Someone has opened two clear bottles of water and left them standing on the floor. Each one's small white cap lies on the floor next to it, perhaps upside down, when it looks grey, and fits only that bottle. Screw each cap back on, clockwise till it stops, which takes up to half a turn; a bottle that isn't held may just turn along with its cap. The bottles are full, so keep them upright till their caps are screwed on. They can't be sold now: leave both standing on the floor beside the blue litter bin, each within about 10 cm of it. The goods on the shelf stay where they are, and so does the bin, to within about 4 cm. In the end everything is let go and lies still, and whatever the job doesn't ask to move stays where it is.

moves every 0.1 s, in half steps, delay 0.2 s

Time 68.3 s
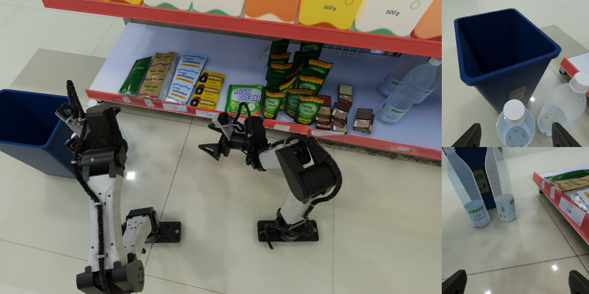C560 R481700373405516528530515594094 L396658350420538547552503586064

L496474505514496510500
L498476504514498507500
L499480503512500504500
L501482504512500504500
L501488504508500502500
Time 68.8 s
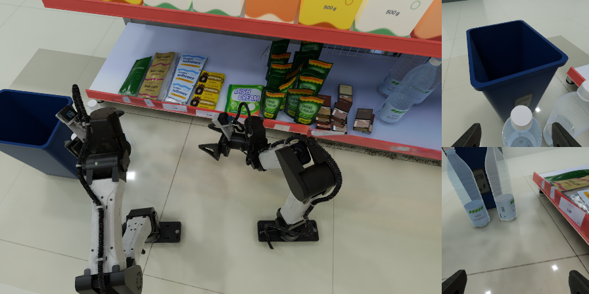C560 R481700373405516528530515594094 L395656350417532545549504587064

L501494504
hold
hold
hold
hold
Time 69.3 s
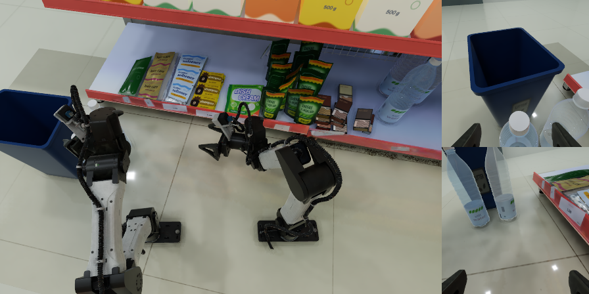C560 R481700373405516528530515594094 L395654350417529547549500587064

hold
hold
hold
hold
hold
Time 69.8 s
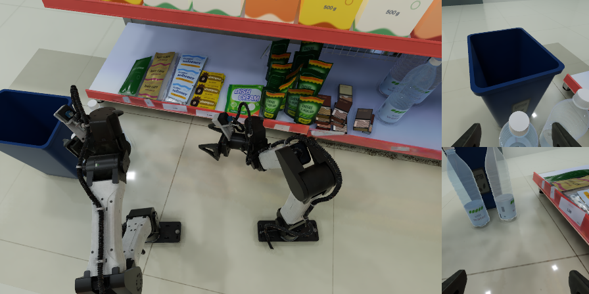C560 R481700373405516528530515594094 L395654350417529547549500587064

hold
hold
hold
hold
hold
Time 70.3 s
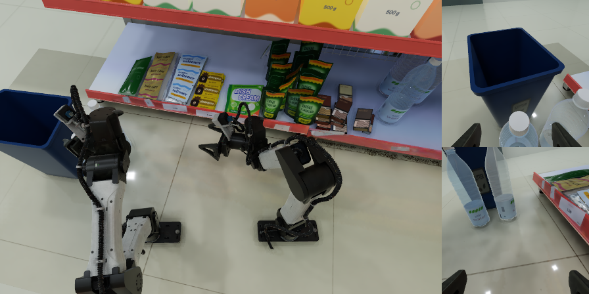C560 R481700373405516528530515594094 L395654350417529547549500587064

hold
hold
hold
hold
hold
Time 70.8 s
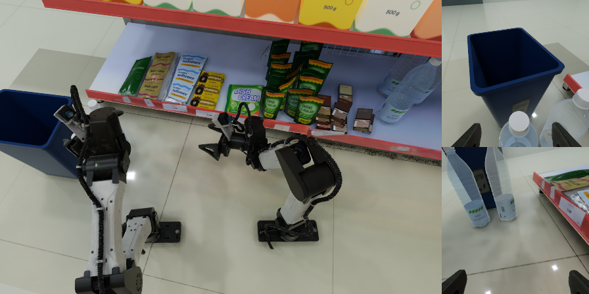C560 R481700373405516528530515594094 L395654350417529547549500587064

done
